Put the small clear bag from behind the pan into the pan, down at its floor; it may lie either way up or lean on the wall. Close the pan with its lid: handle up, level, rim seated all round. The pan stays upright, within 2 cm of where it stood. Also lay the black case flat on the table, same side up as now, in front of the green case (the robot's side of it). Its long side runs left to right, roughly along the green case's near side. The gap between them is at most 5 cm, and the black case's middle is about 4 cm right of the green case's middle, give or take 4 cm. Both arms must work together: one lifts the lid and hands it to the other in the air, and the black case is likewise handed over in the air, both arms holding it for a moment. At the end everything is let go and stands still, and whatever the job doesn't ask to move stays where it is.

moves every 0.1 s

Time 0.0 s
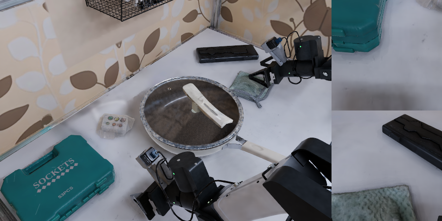C544 R582652455430545555561498579095 L486658343433556550562505578095

L503484503499501499471
L507468506499503498471
L510443512499505497485
L513426517499507497500
L523434520495508494500
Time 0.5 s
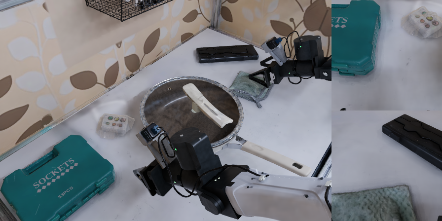C544 R582652455430545555561498579095 L487637348435553554566504575067

L534450519491508490500
L547475525488508487500
L554488530488507487500
L558495536489506489500
L557499540489504491500
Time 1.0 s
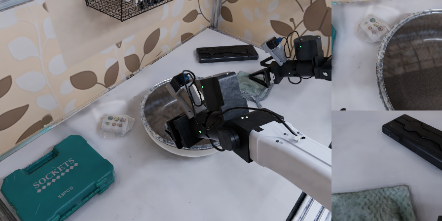C544 R582652455430545555561498579095 L508623366452564560579502561067

L554498541491502493500
L551494542493501494500
L541491536495500495500
L534491530496499496500
L517494514497497498500
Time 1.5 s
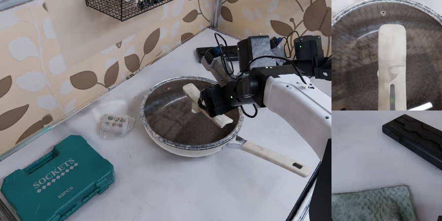C544 R582652455430545555561498579095 L529621384464572559585500553067

L505497503498496500500
L497498497499495501500
L495496498499496502500
L494495499500496502500
L495495499500497502500
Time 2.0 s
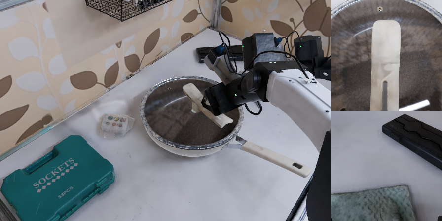C544 R582652455430545555561498579095 L530622384463574557584500554067

L496495501
L497497501
L498498501
hold
hold
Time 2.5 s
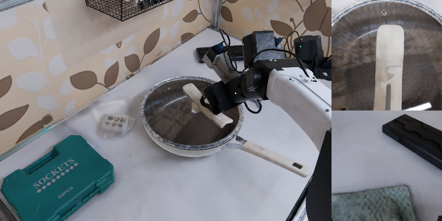C544 R582652455430545555561498579095 L529621384461573556583501556067

hold
L498508504
L495515508
L493524513501501499500
L491530516501502499500
L490534516
L492534517501504500500
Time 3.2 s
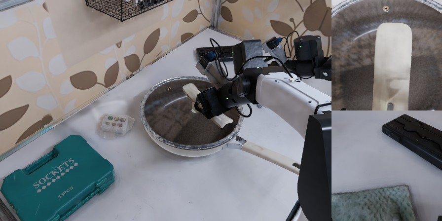C544 R582652455430545555561498579095 L526630388460574555582502557067

L495527515502505500500
L497521513502504500500
L498515510502504499500
L498514509502504499500
L499512505501504499500
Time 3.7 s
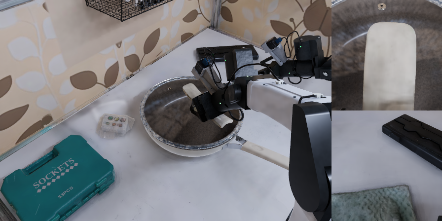C544 R582652455430545555561498579095 L524636392461573556582501557067

L501510502500503499500
L502508500500503499500
L502508500500503499500
L502508500500503499500
L502508499499503499500
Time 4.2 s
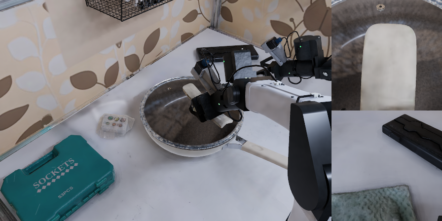C544 R582652455430545555561498579095 L524637393461572557583500556067

L502507499499503500500
L501504500
L500502500
hold
hold
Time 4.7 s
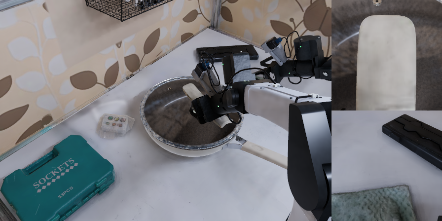C544 R582652455430545555561498579095 L524638392463573558584501554067

hold
hold
hold
R500500500500500500471 L500500499500500500460
R500500500500500500471 L500500499500500500460
R500500500500500500485 L500500499500500500460
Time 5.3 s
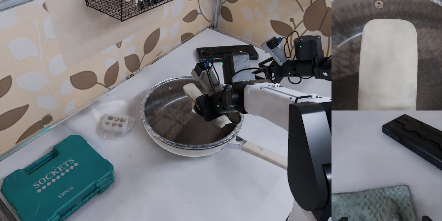C544 R582652455430545555561498579067 L524638393463572558584500554035

L501502498499500500465
L501502498499500500465
L501502498499499500465
L501502498
L500502498
R499496499500499500500 L500501498
R499492498500497500500 L500501498
R496478495500493500500 L500496498
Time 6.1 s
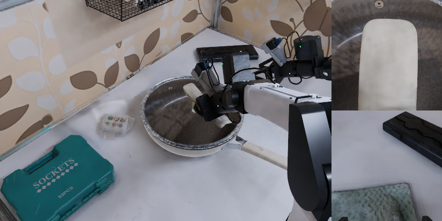C544 R582652455430547554560499580067 L524638393463572558584500554035

R493463492501488501500 L499491498
R488443488501482502500 L499480498
R485434483500477501500 L499470498
R486437478498474499500 L499457499500503500490
R488444473496472496500 L498444502502506501490
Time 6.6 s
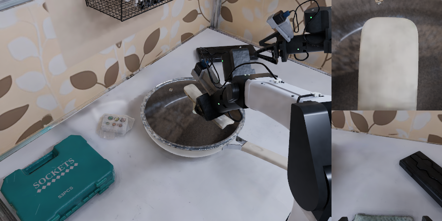C544 R578629454419539543546498589067 L525637391464576554584501554035

R489453468495470494500 L498436505505515502490
R488455464495469494500 L498428509509523502490
R484463459495468495500 L499426514514533502490
R481473456496468496500 L501424518517539501490
R476489452495467495500 L503426522521542501490
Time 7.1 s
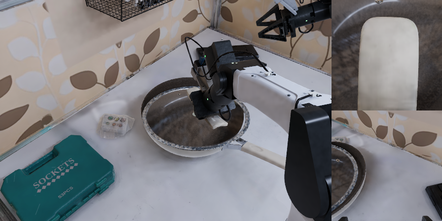C544 R570606445410542510510498599067 L524635385485586548596500529035

R470498447495465495500 L504427525524544501490
R468496446497464497500 L506430528526547501490
R469493448498465499500 L508432531527550501490
R470490449499466500500 L509437532527552500490
R470489448499465501500 L512442529526553499490
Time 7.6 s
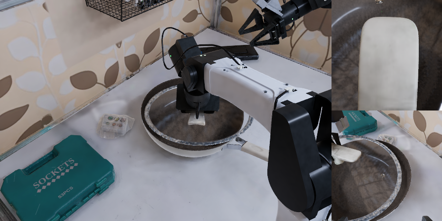C544 R556604428415545472470501595067 L521631386516585550598492482035

R471490449499466500500 L514445524524552498490
R474492450498467500500 L516446519524550497490
R480494455498471499500 L519447515523546495490
R485495459497473499500 L521448511522541493490
R494497471497481499500 L522450508520530492490
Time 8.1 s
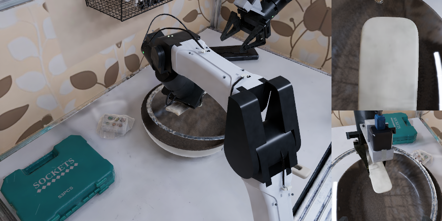C544 R543601415429545446439499579067 L520629390540583539578492438035

R501499480496488498500 L522452505519520491490
R507501486496493498500 L521453504518512490490
R505498489497495499500 L519452507518508490490
R503497490497496500500 L516452511519505490490
R502497491497496500500 L515451513519504490490
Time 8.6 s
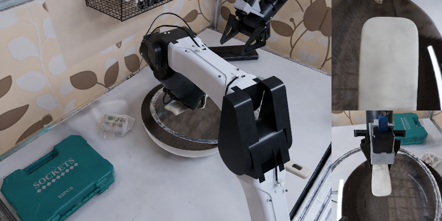C544 R544602412433545441434501575067 L521628388544583535571491430035

R501497492497497500500 L515453513519504490490
R500498494 L515458511517503491490
R500499497 L516466508513503491490
L516473505510503491490
L513479505508502492490
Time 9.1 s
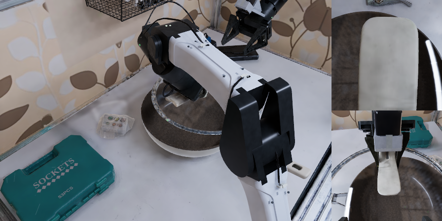C544 R545601410434543438432502574067 L522620391548577543569497428035

L511486504506502493490
L508492503504502495490
L505496502502501496490
L503499502
L502500501
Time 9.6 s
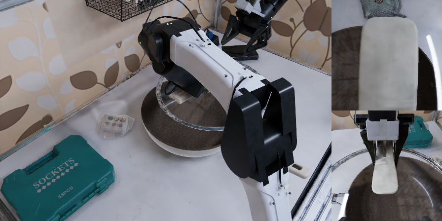C544 R544601410434543438432502574067 L525617391552572545568496427035

hold
hold
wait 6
R494507494500500501500
R488513488499500502500
R480522479497500503500
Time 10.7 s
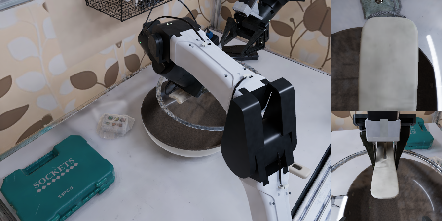C544 R542603408435542437432503573067 L525617391552572546568497427035

R476526474496500504500
R473522476497501505500
R472517480498502506500
R476512488500503505500
R481510494500504503500
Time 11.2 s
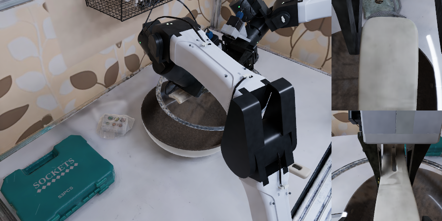C544 R534611398435537434430504571067 L525617391552572546568497427035

R488507499501504502500
R493505502501503501500
R496506502
R498507502
R498507502
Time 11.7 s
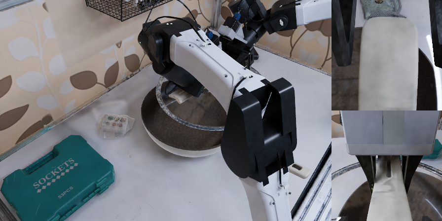C544 R532611397433536435431502572067 L525617391552572546568497427035

R499506501
R499506501
R500506500
R500503500
hold
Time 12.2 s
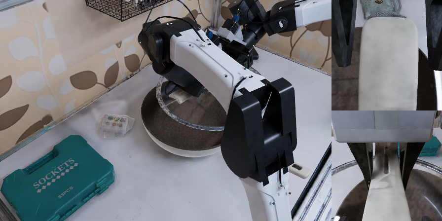C544 R532613398432537436432502573067 L525617391552572546568497427035

hold
hold
R500500499500500500460
R500500500500500500460
R500500500500500500460
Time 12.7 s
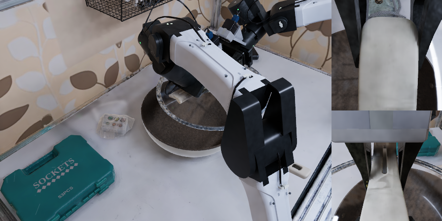C544 R532613398432537437432502574039 L525617391552572545568496427035

R501500499499500500462
R501500499499500500462
R501500499499500500462
hold
hold
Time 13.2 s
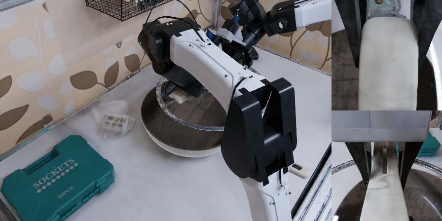C544 R532613398432536436432502574039 L525617391552572545568496427035

hold
hold
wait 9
L499500501500500500540
L499500500500500500540
R501498499 L496497497501499500540
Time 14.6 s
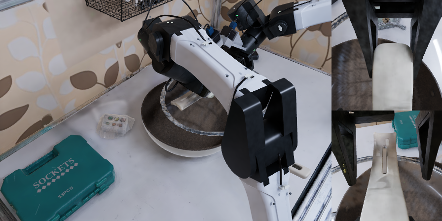C544 R534620398434543438435511575039 L526613393555567550567500426075

R495481499501497508490 L489505488496498501522
R490467499503496515490 L480506480495496500517
R489465499503495517490 L472505475495494498508
R490466499503496516490 L460505469495492497500
R492470498502496515490 L454505466494491497500
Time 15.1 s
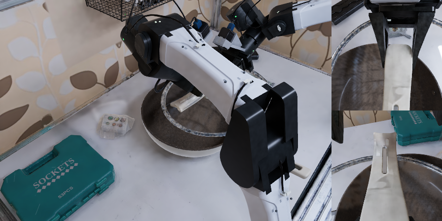C544 R533619398434543438435510576039 L519606390555560558571502430094

R498477500502497511490 L444512467493489498500
R504485502501500507490 L438518469491487499500
R517489510501506504490 L435530472489487498500
R528492518501511503490 L434541476486486497500
R541494526501516502490 L435548478485486495500
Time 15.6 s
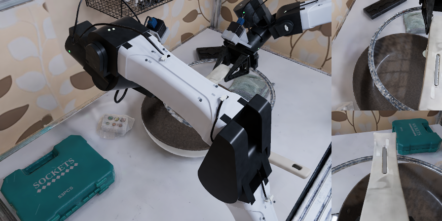C544 R537614398430537438435504576039 L492599380541555573584507447094

R544496535501521501490 L435548477484486495500
R545500541501525500490 L439551483485486494500
R546503543502527500490 L442557488486486494500
R546506544502528499490 L453572501486487491500
R547508545502529498490 L458582515488488492500
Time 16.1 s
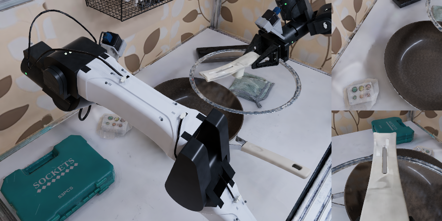C544 R558611410416534457455502589039 L471605377530554578592506461094

R544509544501528498490 L462589525490489493500
R542511543501527497490 L463594530491489494500
R537513538500524497490 L465593534492489495500
R533516535500522496490 L467592536492489496500
R522518525499517494490 L470586532492489497500
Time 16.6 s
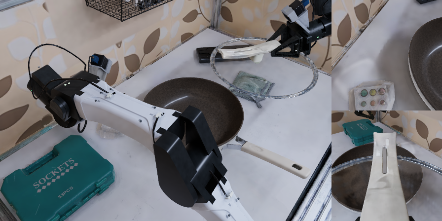C544 R574609422407531479478499598039 L462624389526550582595502469094

R511519517498512494490 L471582526492489497500
R504519513498509494490 L478570514490491497500
R503520511498508494490 L483560505489492498500
R503519511498508494490 L488553499488493498500
R503519511498508494490 L490549497488494498500
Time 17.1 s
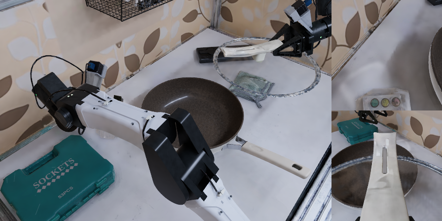C544 R575610423407533482481500598039 L457631396523547585596502473094

R502517511498507495490 L492550496487494498500
R501511509499506496490 L493551495486494497500
R500505507500504498490 L493549495486495498500
R500502505 L494542495488495498500
R499501503 L495527495491496500500
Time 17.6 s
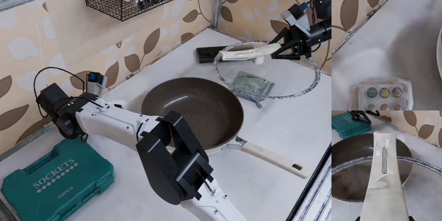C544 R576613425408536487487502599039 L457641395524552582597496475094

L496510496494497502500
L496498498497498503500
L498496499
L498493500
L499492501
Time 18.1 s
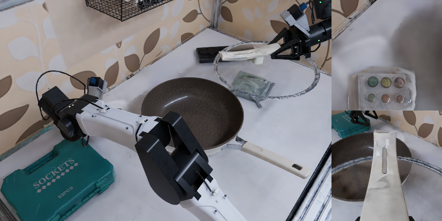C544 R576614425408537487487503599039 L456646394521558579597495478094

L499491501
L499492501502501502500
R500498500 L500493501
R500498500 L500495501
L500495501
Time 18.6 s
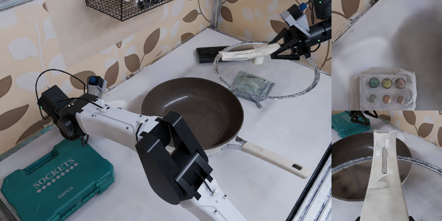C544 R576614425408537487488503599039 L456645394521558579597496478094

R500498499 L500495501
R500498499 L500496501
L501497500
L501498500
L501498500
L502505505
L503513510
L503523516
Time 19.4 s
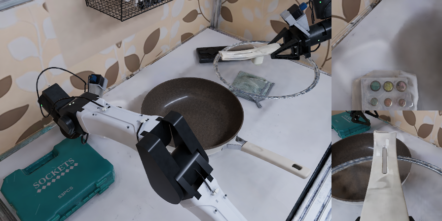C544 R576614425408537487487502599039 L456644396520557580597499476094

L504534521501500500500
L504546523
L503559523498498497500
L501562519497497496500
L499559515496496496500
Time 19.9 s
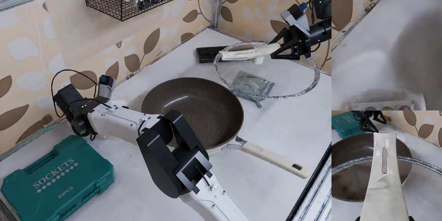C544 R576614425408536487487503599039 L459653405521554581596502473094

L497549509496496497500
L496541505497496498500
L495535502497496498500
L495534500497496498500
L497534498496496497500
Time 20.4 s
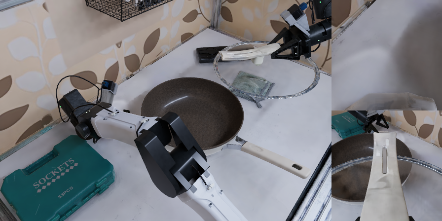C544 R576614425408536487487503599039 L459658407520554582597503474094

L498535497495497496500
L499534497495497496500
L499532497495497496500
L499528497496497497500
L499527497496497497500
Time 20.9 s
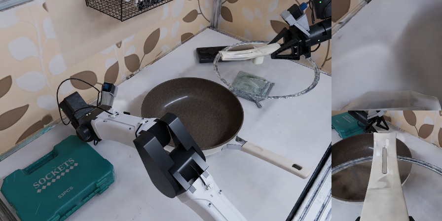C544 R576614425408536487487503599039 L459661407520554582597502475094

L500525497496497497500
L500520497497498497500
L500510499
hold
hold
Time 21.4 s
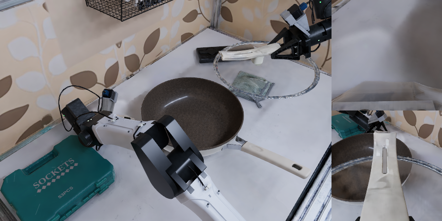C544 R576614425408536487487503599039 L459666407520556580597499477094

hold
L500500500499500500460
L500500500500500500460
L500500499499500500460
L501500499500500500460
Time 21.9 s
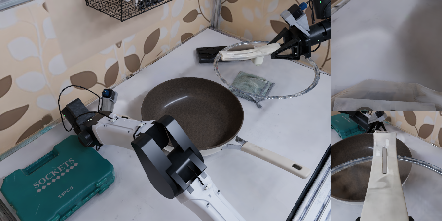C544 R576614425408536487487503599039 L458666407519556580597499477078

L501500500500500500460
L501500500
hold
L501498499
L501497500
L500488500
L501480499501500499490
L501461500504500499490
L501443500507500498490
L501425500511500497490
L500407501516501498490
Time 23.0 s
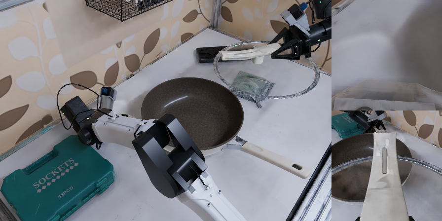C544 R576614425408536487487502599039 L459662407521555581598495479078

L504395503519502500490
L506393502520502500490
L518406501516500501490
L530419501511498501490
L545435502505496503490
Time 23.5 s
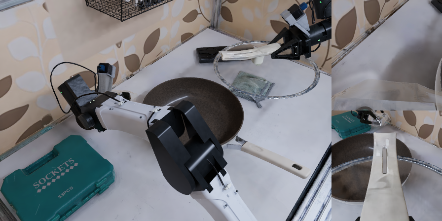C544 R576614425408536487487502599039 L463640406520545587598493481078

L555442507502494505490
L561451509499493508490
L560457509498491509490
L554471506499490509490
L549483504499489508490
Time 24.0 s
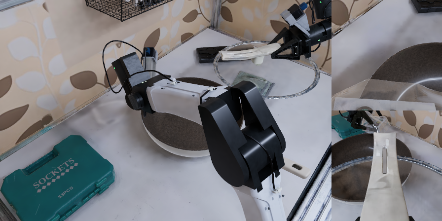C544 R576614425408536487487502599039 L494633409516555582599493486078

L543496504500489507490
L538501505502490507490
L534506506504491507490
L530507508506491507490
L521510510509492507490
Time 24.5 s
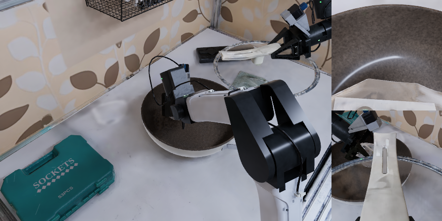C544 R576614425408536487487502599039 L516649407510565575600494492078

L515513512511494507490
L505514513512495506490
L499520513511496505490
L496519512510497504490
L495512511509498504490
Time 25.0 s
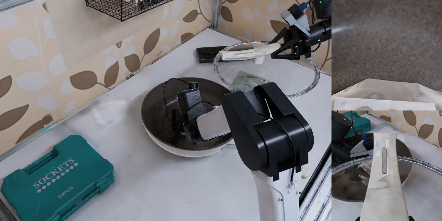C544 R576614425408536487487502599039 L521664407505563577600497496078

L495499512510498504490
L496498509508499503490
L497497506506499502490
L498497504504499502490
L498497502
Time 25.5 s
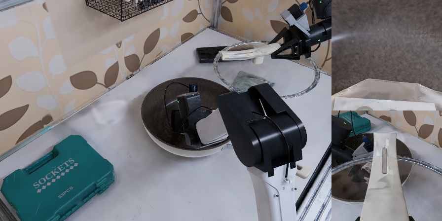C544 R576614425408536487487502599039 L520665409503559581600499497078

L498497501
L499497501
L499497501
L498497502
L499497502
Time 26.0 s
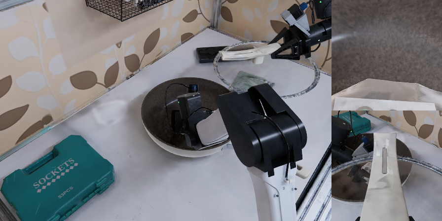C544 R576614425408536487487502599039 L520665409503558581600500497078

L499497502
L499497501
L499498501
L500498501
L500498501
L500498501
hold
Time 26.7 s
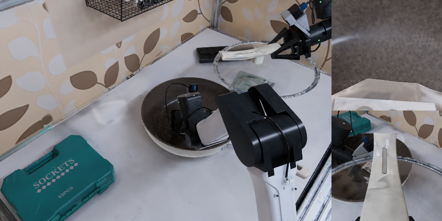C544 R576614425408536487487502599039 L520665410502558582600500497078

hold
L500499500500501500518
L500498500500500500518
L500493500500500500516
L500487500
